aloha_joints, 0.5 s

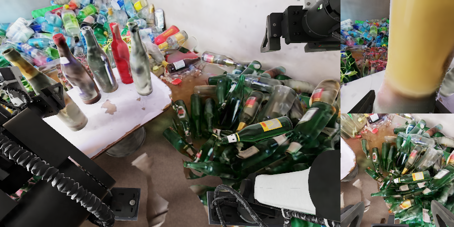R joints -12 77 99 -84 -7 -12, 276 -239 590, 49 1 -87, 3 -100 0, 94. L joints 58 63 18 26 53 -1, 263 371 448, 98 8 -19, 12 -96 26, 68. Camera -83 -1 832, 58 3 -81, 4 -100 -1
[1.015, 1.094, 0.323, 0.451, 0.917, -0.016, 0.72, -0.210, 1.339, 1.728, -1.461, -0.116, -0.212, 1.00]

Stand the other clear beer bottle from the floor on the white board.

[1.038, 1.108, 0.351, 0.555, 0.856, 0.060, 0.29, -0.210, 1.339, 1.728, -1.461, -0.116, -0.212, 1.00]
